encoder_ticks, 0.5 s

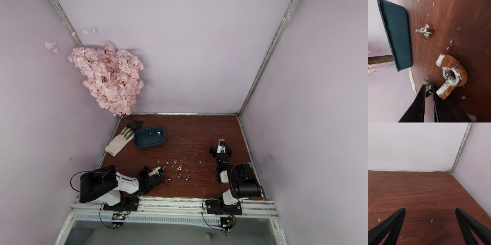R joints 3 89 11 68 10 -1, 363 -318 111, 97 -13 -22, -12 -99 7, 93. L joints -62 90 15 4 -60 20, 216 204 16, 83 26 -49, -46 -18 -87, 14. Camera -101 -86 930, 63 3 -77, 3 -100 -1
2079,3066,2169,2818,2165,2033,93,1343,3068,2215,2099,1363,2272,14

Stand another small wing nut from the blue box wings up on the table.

2079,3066,2169,2818,2165,2033,93,1268,3024,2262,1879,1341,2122,14
